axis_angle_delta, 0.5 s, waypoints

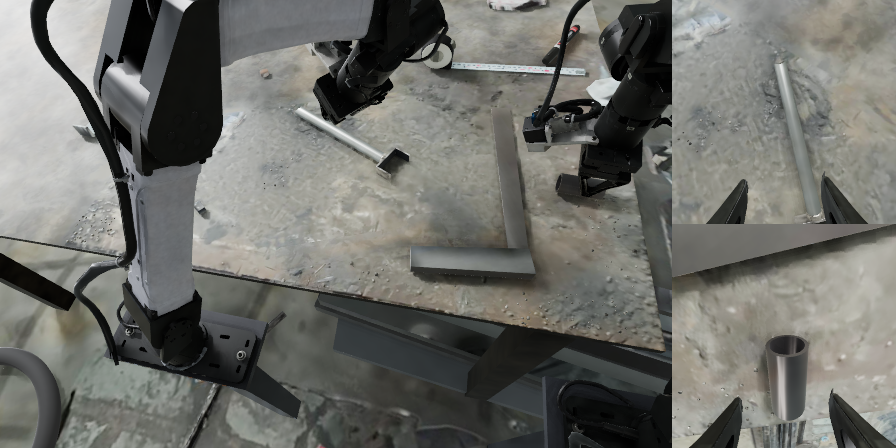R 359 -244 50, 3 -1 -100, 99 -13 3, 57. L 397 150 116, 36 43 -83, 76 -66 -1, 50. Camera -89 -3 574, 49 20 -85, 22 -97 -11

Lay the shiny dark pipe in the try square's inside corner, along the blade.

right position: 0.1 -0.2 -2.1; rotation: -0.18 0.84 0.52 1.9; gripper: 5.8
left position: 1.6 -1.4 -4.2; rotation: 0.05 -0.24 0.97 13.0; gripper: 4.3
